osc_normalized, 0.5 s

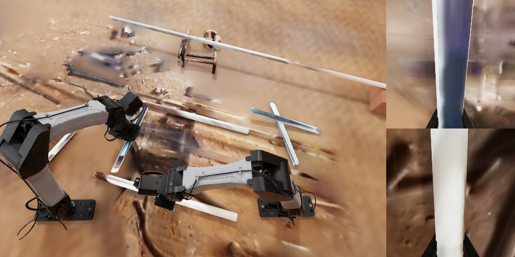R 42 47 26, 7 23 -97, 96 -29 0, 26. L 272 195 34, 6 -2 -100, -31 -95 0, 22. Camera -125 -35 864, 47 -3 -88, -2 -100 2

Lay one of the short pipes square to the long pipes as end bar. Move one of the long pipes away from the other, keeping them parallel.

[0.000, 0.003, -0.045, 0.000, 0.000, -0.006, 0.03, -0.001, 0.001, -0.078, 0.006, -0.011, -0.010, 0.12]
